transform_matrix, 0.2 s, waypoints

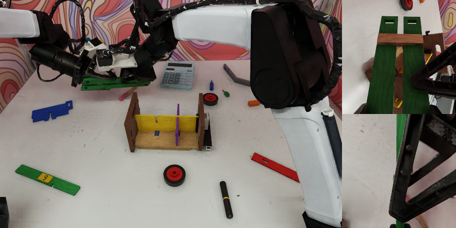R 404 108 147, 20 66 -72, 82 29 50, 6. L 398 153 139, -2 -86 -50, -34 -47 82, 56. Camera -127 -34 495, 74 2 -68, 0 -100 -3
right matrix: -0.542 0.816 0.202 0.404 0.688 0.292 0.665 0.108 0.483 0.499 -0.719 0.147; gripper: 0.006
left matrix: 0.938 -0.345 -0.024 0.398 -0.193 -0.466 -0.864 0.153 0.286 0.815 -0.504 0.139; gripper: 0.056

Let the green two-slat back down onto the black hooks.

right gripper: 0.000
left matrix: 0.939 -0.344 -0.024 0.398 -0.193 -0.466 -0.864 0.153 0.286 0.815 -0.504 0.139; gripper: 0.022
